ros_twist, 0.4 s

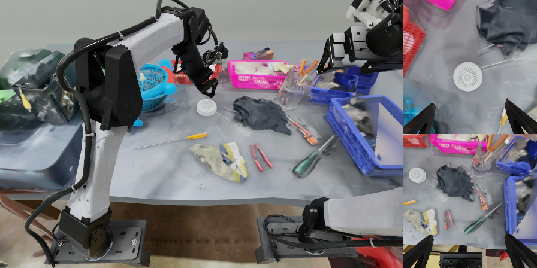R 270 -304 304, 47 0 -88, -1 -100 -1, 92. L 453 -11 126, 21 -31 -93, -87 -49 -3, 91. Camera -89 8 537, 63 -1 -78, -2 -100 0

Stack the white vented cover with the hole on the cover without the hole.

finished: true
